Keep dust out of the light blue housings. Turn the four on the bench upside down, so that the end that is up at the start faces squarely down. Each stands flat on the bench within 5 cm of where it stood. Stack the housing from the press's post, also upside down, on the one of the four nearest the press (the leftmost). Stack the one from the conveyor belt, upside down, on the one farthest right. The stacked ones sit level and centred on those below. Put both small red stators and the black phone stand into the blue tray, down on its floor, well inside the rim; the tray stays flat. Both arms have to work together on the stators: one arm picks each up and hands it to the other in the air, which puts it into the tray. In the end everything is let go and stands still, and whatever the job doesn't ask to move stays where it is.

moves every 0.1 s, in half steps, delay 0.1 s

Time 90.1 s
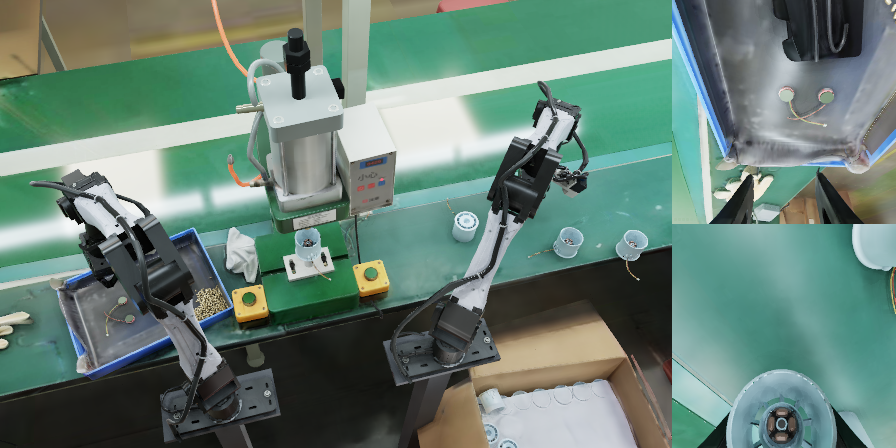C556 R611796470493599491478490403052 L384780407479597488554501416041

R459504537529498555490
R462502535529498553490
R469504531527498540490
R476502529521498528490
R479500524518498519490
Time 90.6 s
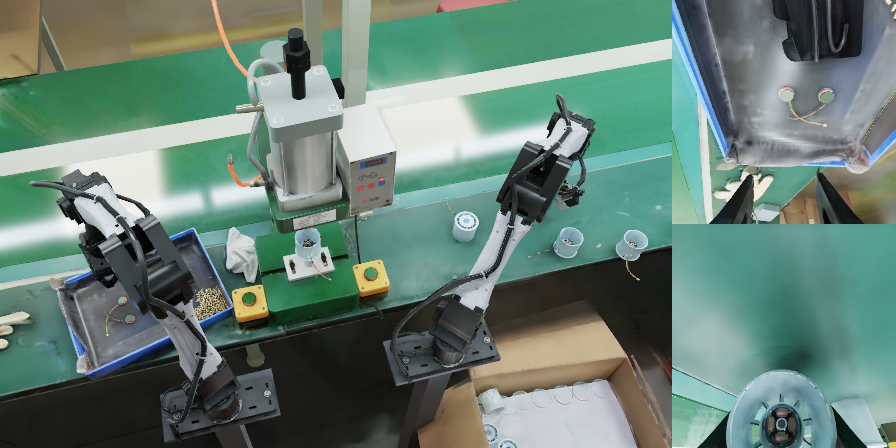C556 R607800472466594500481494402052 L384780407479597488554501416041

R482500520513500514490
R485502517511500511490
R485508510508502510490
R485512509507502512490
R485510509505502512490
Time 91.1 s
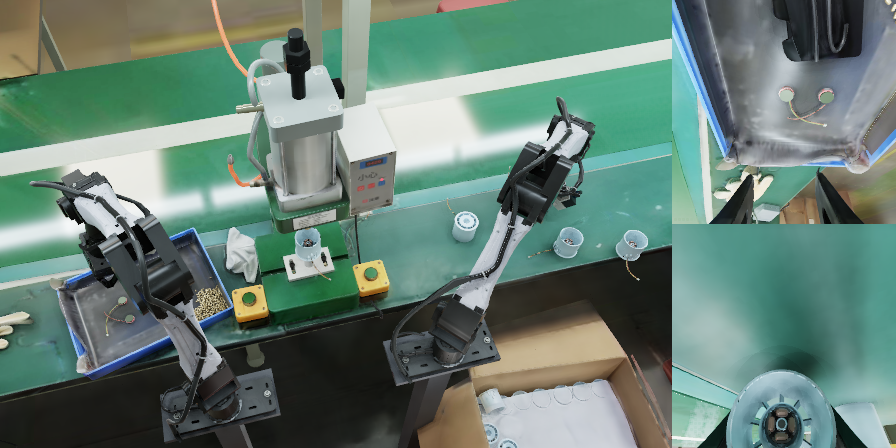C556 R606802474464593504482497402052 L384780407479597488554501416041

R485504509506502510490
R485500509506502510490
R485496509506502510490
R485496509506502510490
R487496509506502510490
R485496509506502510490
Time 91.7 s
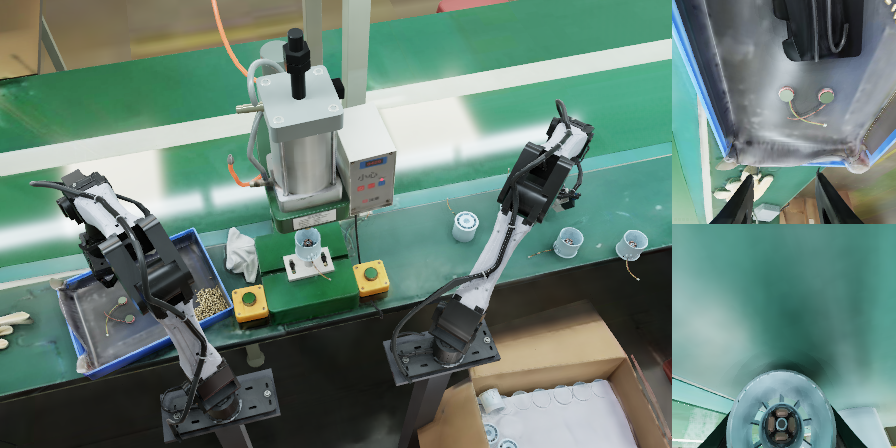C556 R606804474463593504482497402052 L384780407479597488554501416041

R488496507506502508490
R493498504505500505490
R497496503
R499496502
R502496501
